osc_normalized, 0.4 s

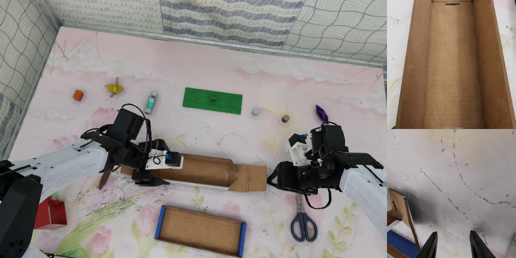R 311 -203 28, -1 38 -92, 1 -92 -38, 41. L 305 105 14, 2 -65 -76, -100 -2 0, 77. Camera 150 12 767, 35 4 -94, 15 -99 1

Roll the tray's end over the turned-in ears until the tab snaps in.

[-0.002, 0.174, 0.016, 0.050, 0.004, -0.011, 0.07, 0.000, 0.000, 0.000, 0.000, 0.000, 0.000, -0.68]
